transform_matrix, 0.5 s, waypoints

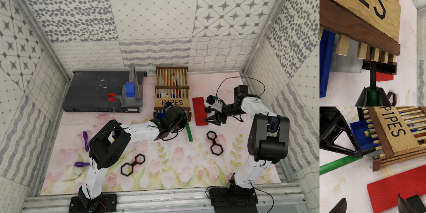R 360 -242 108, 24 72 -65, 94 -33 -1, 67. L 360 -132 65, 53 -57 -63, 7 -71 70, 17. Camera -138 5 928, 57 -1 -82, -5 -100 -2
right matrix: 0.218 0.945 0.244 0.360 0.607 -0.327 0.724 -0.242 0.764 -0.010 -0.645 0.108; gripper: 0.067
left matrix: 0.845 0.071 0.530 0.360 0.418 -0.706 -0.571 -0.132 0.334 0.705 -0.626 0.065; gripper: 0.017

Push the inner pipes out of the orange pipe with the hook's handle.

right gripper: 0.068
left matrix: 0.842 0.074 0.534 0.381 0.436 -0.677 -0.594 -0.131 0.318 0.733 -0.602 0.067; gripper: 0.000
